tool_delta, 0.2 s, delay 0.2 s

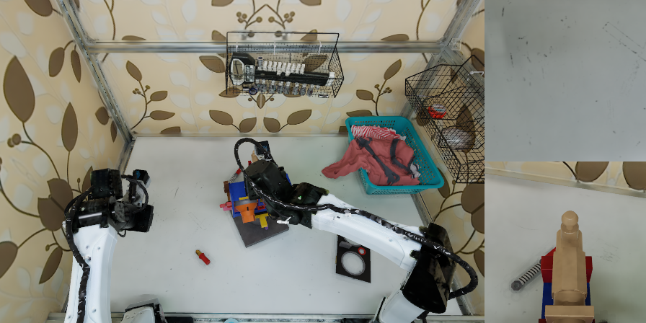R 40 637 476, -17 51 85, 98 0 20, 64. L -276 680 365, 6 89 46, 99 1 -15, 18. Camera 893, -1 78 63, 100 2 0

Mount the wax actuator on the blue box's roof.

R494499503501502500460 L500500500500500500499
